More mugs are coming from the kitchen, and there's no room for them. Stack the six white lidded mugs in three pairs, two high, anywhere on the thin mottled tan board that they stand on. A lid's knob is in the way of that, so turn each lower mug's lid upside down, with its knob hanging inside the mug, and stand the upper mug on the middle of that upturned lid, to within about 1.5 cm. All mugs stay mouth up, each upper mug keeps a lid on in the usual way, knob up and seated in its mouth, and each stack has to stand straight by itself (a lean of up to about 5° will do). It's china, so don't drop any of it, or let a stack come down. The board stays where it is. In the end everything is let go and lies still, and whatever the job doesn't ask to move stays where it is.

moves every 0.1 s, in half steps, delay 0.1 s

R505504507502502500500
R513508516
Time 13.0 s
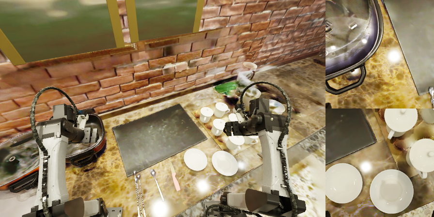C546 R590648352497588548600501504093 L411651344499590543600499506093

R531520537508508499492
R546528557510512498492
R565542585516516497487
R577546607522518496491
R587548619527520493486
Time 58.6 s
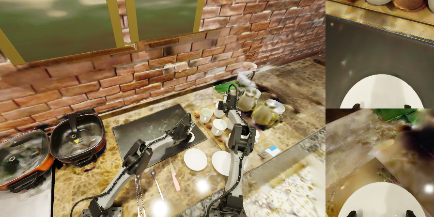C546 R620694447519554582597500478046 L550714392555564554569503427041

L495508497
L496506499
L496506499
L498504500
hold
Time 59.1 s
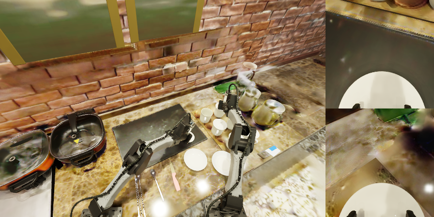C546 R620693447519555582597500478046 L549715391554565553569502427041

hold
hold
R500500502500500500460 L500500500500500500460
R500500502500500500460 L500500500500500500460
R500500502500500500475 L500500500500500500480
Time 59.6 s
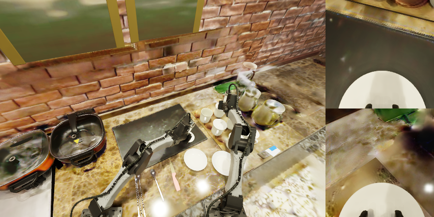C546 R620693447519555581597500478021 L549715391554565553569502427018

R500500502500500500485 L500500500500500500484
R500500502500500500485 L500500500500500500484
R500500500500500500485 L500500500500500500484
R500492500 L500488500
R500482500 L500478500
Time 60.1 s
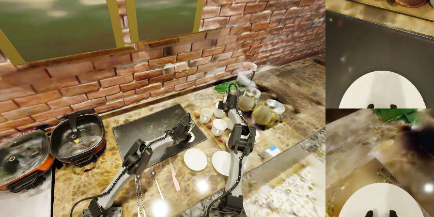C546 R620693448519555581597500478016 L549715391554565553569502427016

R500460500 L500452500
R500438500 L500424502
R482414489504498499490 L481396497502492486490
R465402475504494499490 L458372493501486471490
R432414444502486500490 L431370485501476455490
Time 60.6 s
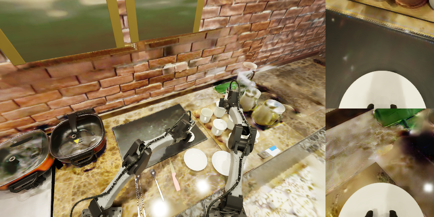C546 R620688447519556581597500478016 L547713390552569551570500428016

R402404423506480499490 L422352493506468440490
R374400414512474498490 L423342499512464429490
R364398423520470497490 L429344500515462422490
R368414429522470498490 L433352499515462420490
R376434427520472499490 L437356498515460420490
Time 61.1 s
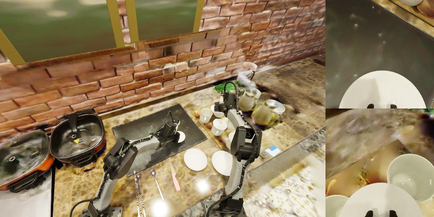C546 R602684431508562578599500490016 L527704385555560558581478446016

R384448424518474499490 L443356499515460420490
R382454422518474499490 L445356501515460420490
R382460424520474501490 L452356506517458420490
R382466426520474501490 L455360510515456422490
R389486429521474503490 L462366512516456424490
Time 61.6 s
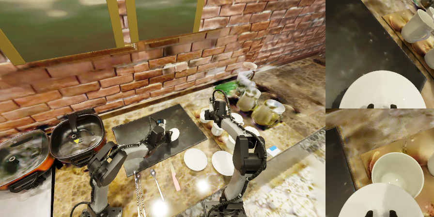C546 R579685414495562578600500507016 L515694383557541571578447468016

R395502432521476503490 L465370510514456425490
R404524437521480503490 L469374509512454425490
R410534444521482503490 L471376507512454425490
R417536453521486505490 L476378502512454425490
R424534460523488504490 L475380496512456425490
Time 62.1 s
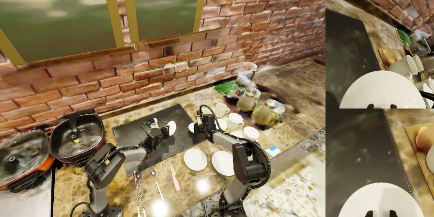C546 R558699398482563575597500524016 L510684386546523586561421488016

R441530473523494506490 L471384497510456425490
R452534482521496507490 L467386497510454425490
R473532494517500507490 L467386499510456427490
R486526502515504508490 L469382499510458427490
R493512509515504508490 L473388498512462435490
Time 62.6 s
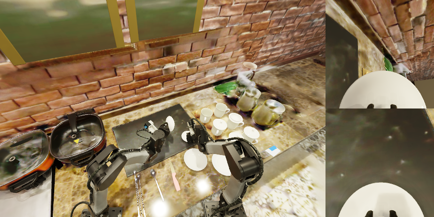C546 R548713391476561576595499531016 L507677387529513595532405503016

R495506509515504508490 L473400494511466443490
R494504503513504506490 L476414492511474456490
R498510498509504505490 L480428489509482466490
R499510494505504503490 L486436488508488476490
R500508490 L490440488509492482490
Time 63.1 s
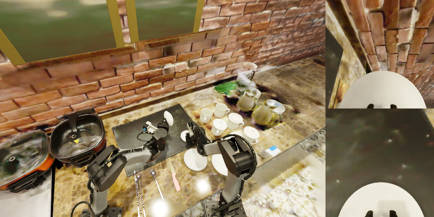C546 R547715393475555580595499531016 L505670388515507599509401506016

R502508486 L494440487510496486490
R502510486 L496442487510496488490
R502510486 L498442486510498488490
R502510486 L498444486511498490490
R500510486 L496456490509498492490
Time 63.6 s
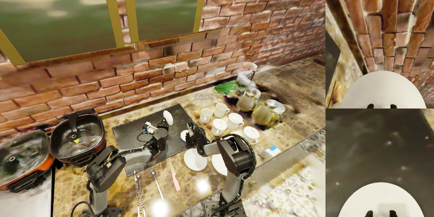C546 R547715394475553581595499530016 L504667388513505599505400505016

R500510488 L497474496505498495490
R500510488 L498494500
R500510490 L500504502
R500510490494498499490 L502506500
R498510490494498499490 L502506500
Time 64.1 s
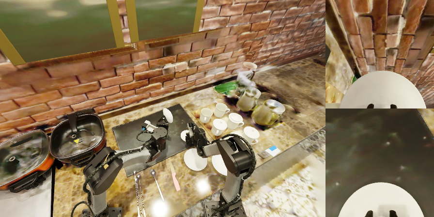C546 R547715393476552582596499528016 L503662387511502599501400501016

R498510490494498499490 L502506500
R501510492 L502506500
R501510492 L502508500
R501510494 L502508500
R501510494 L502508500
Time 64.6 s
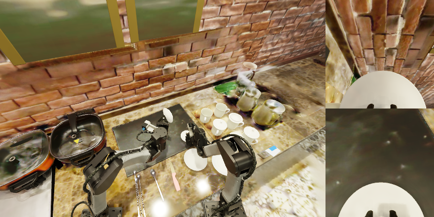C546 R547715393476553581596499528016 L503662387511501599501400501016

R501508496 L502508500
R501508496 L502508500
R501508496 L502508502
R501508496 L500508502
R501508496 L500508502
R502506498 L500508502
R500506498 L500508500
R500506498 L500508500
R500504498 L500506502
L500506502
R500504498 L500506500
L500506500
L500506500
L500506500
L500504500
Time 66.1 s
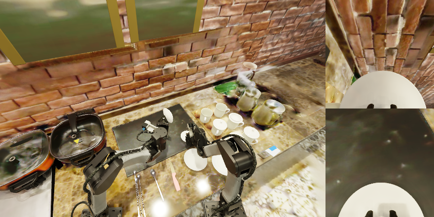C546 R547715393476553581596499529016 L504662387512501599501400501016

hold
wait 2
R500502500500500500521
R500502500500500500521
R500500502500500500517
R501496506
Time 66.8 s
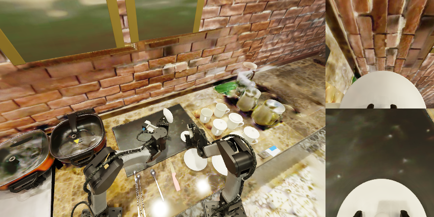C546 R547716391476555580596500529036 L504662387512501599501400501016

R501496506
R501496506
R503484504
R504474499
R503446493501500504512
R503418491499500508512
R492398503494496525517
R480374526493494546511
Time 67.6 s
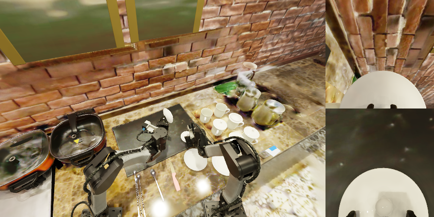C546 R547716387475562574595502531049 L504662387512502599502400501016

R469358548492494560516
R466352552491492568511
R459356543489490571515
R455360536488488571510
R453362532488488571511
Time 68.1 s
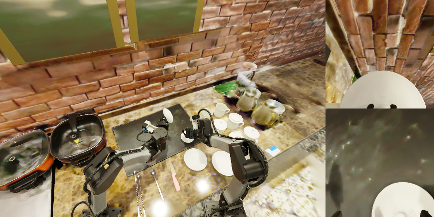C546 R544703391454564562589536529074 L504662387512502599502400501016

R452366530488488571507
R452376526485488569507
R451382522483488570500
R451378520483488570500
R450374518486488571500
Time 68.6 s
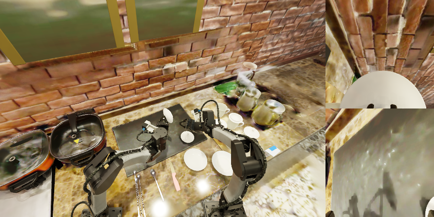C546 R536690393429552547566573520086 L504662387512502599502400501016

R450372516488488571500
R450368516491488570500
R453364520495488568500
R455360520499490567500
R460364517504490560500
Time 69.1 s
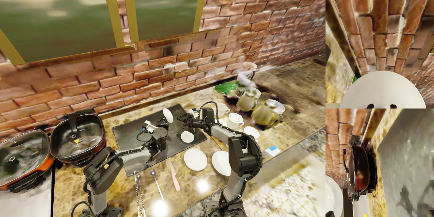C546 R528681393411531535532595499086 L504663387512502599502400501016

R462372512509490553500
R468388505512490545500
R474400502514492536500
R484412501519496527500
R490416500522496523500
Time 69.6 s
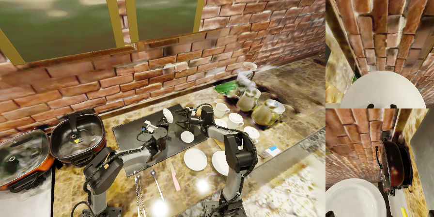C546 R522672395405510531507599487086 L504663387512502599502400501016

R494424501525498516500
R496432501526498512500
R498438500528500508500
R498440500530500507500
R498442500530500507500
